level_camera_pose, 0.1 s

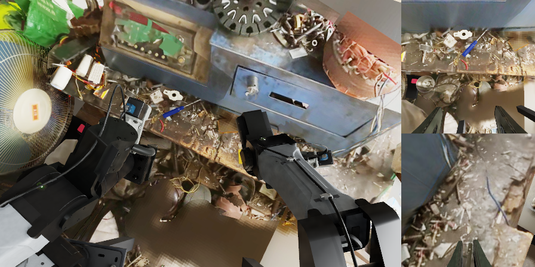R 220 694 122, 59 80 9, 9 5 -100, 14. L -125 570 147, 22 81 54, 92 0 -38, 63. Camera 708, 0 96 29, 100 0 0
R555673280559580509509505400014 L469643287522581554592500462063

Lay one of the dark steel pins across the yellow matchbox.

R555674279559580507508503400015 L469642287523581554592500462064
